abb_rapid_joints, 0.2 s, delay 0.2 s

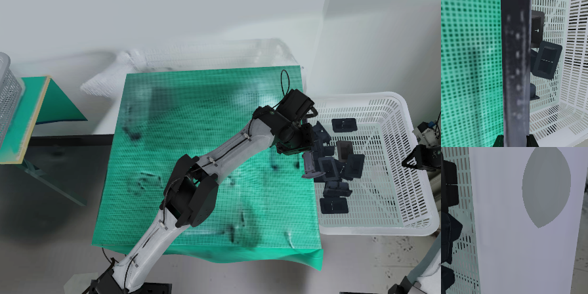R joints -32 154 112 -54 -26 -32, 425 -486 -105, 14 43 -89, 2 -90 -43, 17. L joints -43 155 140 -48 17 -49, 416 -150 28, 12 -51 -85, -1 -86 51, 18. Camera 4 4 850, 45 10 -89, 5 -99 -9
T_ROB_R: MoveAbsJ [-31.5,154.4,112.0,-54.1,-26.3,-32.3], vmax, fine, tool0;
T_ROB_R: g_MoveTo 16.5;
T_ROB_L: MoveAbsJ [-43.2,154.9,140.5,-48.5,16.8,-49.1], vmax, fine, tool0;
T_ROB_L: g_MoveTo 17.9;

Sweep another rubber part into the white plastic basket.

T_ROB_R: MoveAbsJ [-31.6,154.1,111.8,-53.9,-26.7,-32.5], vmax, fine, tool0;
T_ROB_R: g_MoveTo 0.0;
T_ROB_L: MoveAbsJ [-45.0,147.2,144.1,-65.4,8.0,-45.3], vmax, fine, tool0;
T_ROB_L: g_MoveTo 0.0;
